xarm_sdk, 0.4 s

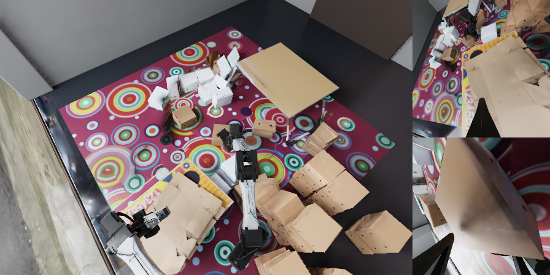R 489 -535 62, 60 -10 -79, -79 3 -61, 91. L 347 37 369, 13 -75 -65, -91 17 -37, 0. Camera 85 36 1260, 35 -37 -86, -72 -69 0
right.set_servo_cartesian([488.5, -535.3, 62.0, -142.4, -3.2, -94.9])
right.set_gripper_position(840)
left.set_servo_cartesian([347.4, 36.8, 368.9, -150.1, -41.6, -121.4])
left.set_gripper_position(0)

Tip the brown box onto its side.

right.set_servo_cartesian([490.1, -533.9, 45.5, -142.7, -2.5, -94.3])
right.set_gripper_position(830)
left.set_servo_cartesian([347.2, 36.7, 368.8, -150.2, -41.7, -121.4])
